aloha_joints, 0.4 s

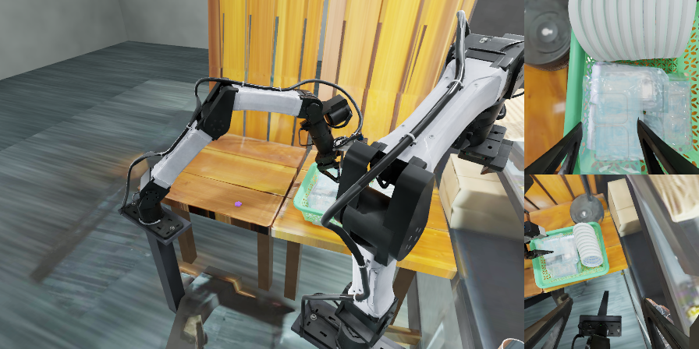R joints -13 76 100 -85 -6 -11, 270 -352 311, 50 0 -87, -1 -100 0, 92. L joints -39 136 123 -52 15 31, 413 -76 90, 17 -45 -87, -95 -30 -4, 68. Camera -360 -354 641, 66 48 -58, 59 -81 0
[-0.673, 2.368, 2.151, -0.913, 0.261, 0.545, 0.74, -0.232, 1.328, 1.740, -1.481, -0.106, -0.185, 1.00]

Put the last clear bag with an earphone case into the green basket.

[-0.684, 2.398, 2.126, -0.899, 0.313, 0.575, 0.56, -0.232, 1.328, 1.740, -1.481, -0.106, -0.185, 1.00]
